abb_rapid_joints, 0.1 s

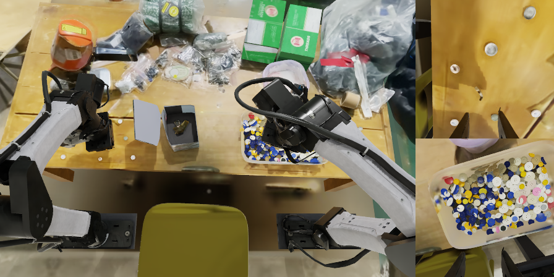R joints 38 80 72 -73 13 54, 230 -176 160, 26 -8 -96, -29 -96 0, 36. L joints -4 91 56 -56 1 -105, 252 291 42, -2 0 -100, 98 21 -2, 28. Camera -6 6 851, 32 0 -95, 0 -100 0
T_ROB_R: MoveAbsJ [38.2,80.5,71.5,-72.7,13.3,54.3], vmax, fine, tool0;
T_ROB_R: g_MoveTo 35.8;
T_ROB_L: MoveAbsJ [-3.7,91.0,55.6,-56.2,0.6,-105.4], vmax, fine, tool0;
T_ROB_L: g_MoveTo 27.7;

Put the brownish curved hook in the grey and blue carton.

T_ROB_R: g_MoveTo 35.6;
T_ROB_L: MoveAbsJ [-2.9,91.0,55.9,-56.6,0.6,-106.2], vmax, fine, tool0;
